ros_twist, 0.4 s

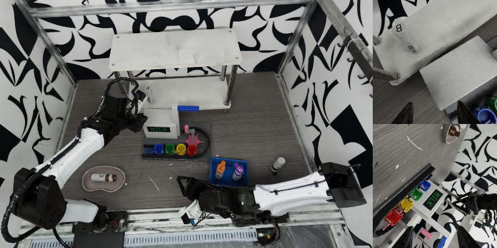R 101 -23 158, 62 66 -43, -8 59 80, 56. L 368 145 190, 65 -31 -69, -55 -82 -15, 54. Camera -144 -34 933, 53 -1 -85, -5 -100 -2

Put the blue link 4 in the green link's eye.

right_twist: {linear: {x: 0.000, y: 0.000, z: 0.000}, angular: {x: 0.00, y: 0.00, z: 0.00}}
right_gripper: {position: 0.056}
left_twist: {linear: {x: 0.111, y: -0.042, z: -0.076}, angular: {x: -0.47, y: -0.34, z: 0.62}}
left_gripper: {position: 0.054}
